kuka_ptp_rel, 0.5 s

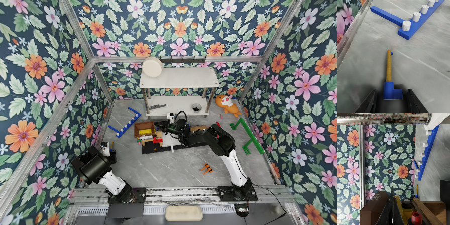R joints 43 133 74 60 -26 90, 398 155 143, 36 93 1, 1 0 -100, 5. L joints 51 96 13 40 38 28, 261 463 14, 82 5 -56, 7 -100 1, 44. Camera -125 84 908, 63 -1 -78, -2 -100 0

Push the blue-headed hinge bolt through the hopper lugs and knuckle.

R: GRIP(0.0)
L: PTP_REL {A1 -0.16, A2 -0.72, A3 0.09, A4 -0.71, A5 -0.09, A6 -0.13}
L: GRIP(45.2)
